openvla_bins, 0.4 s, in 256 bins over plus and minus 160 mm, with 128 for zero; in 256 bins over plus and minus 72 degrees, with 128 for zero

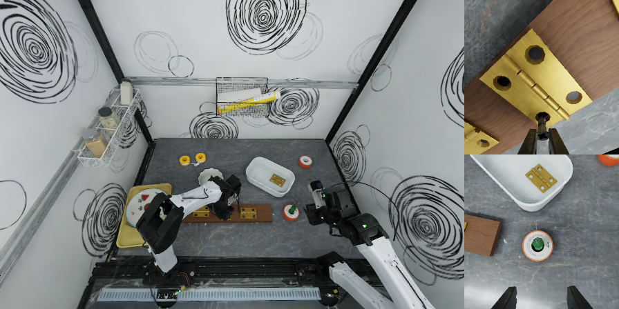R 308 209 752, -15 6 99, 97 -16 16, 45. L -50 277 864, -4 66 75, 77 50 -39, 12. Camera 900, 2 -64 -77

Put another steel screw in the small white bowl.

128 128 128 128 128 128 128 128 128 128 128 128 128 30
